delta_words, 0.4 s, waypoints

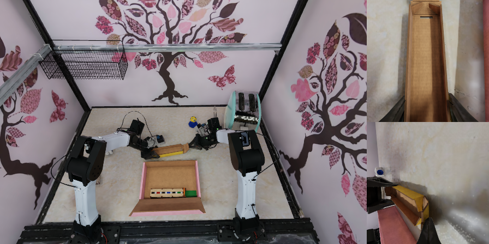R 39 851 561, -79 61 12, 62 77 14, 0. L -143 862 525, 61 78 11, 19 -1 -98, 52. Camera 879, 0 76 65, 100 0 0

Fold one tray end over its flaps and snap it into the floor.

R left 15 up 8 near 1 cw 1 L right 1 down 3 tipaway 0 close 3
